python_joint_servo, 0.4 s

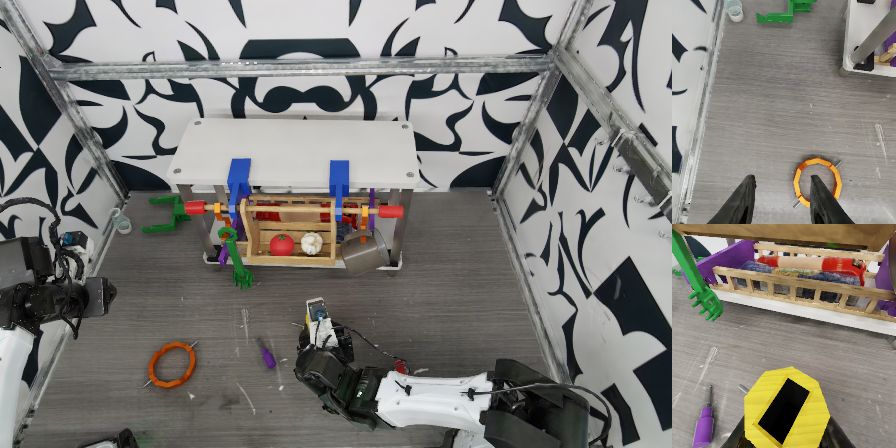R joints 66 79 33 10 46 27, 244 -42 133, 88 24 -41, 26 -96 0, 40. L joints 16 60 65 -58 7 10, 269 364 227, 58 5 -82, 9 -100 0, 40. Camera -110 -83 889, 63 0 -77, -1 -100 -1
right.servo_j([1.157, 1.374, 0.569, 0.183, 0.801, 0.469])
right.gripper.move(0.040)
left.servo_j([0.280, 1.055, 1.130, -1.019, 0.128, 0.178])
left.gripper.move(0.040)

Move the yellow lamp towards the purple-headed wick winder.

right.servo_j([1.157, 1.383, 0.562, 0.140, 0.782, 0.465])
right.gripper.move(0.070)
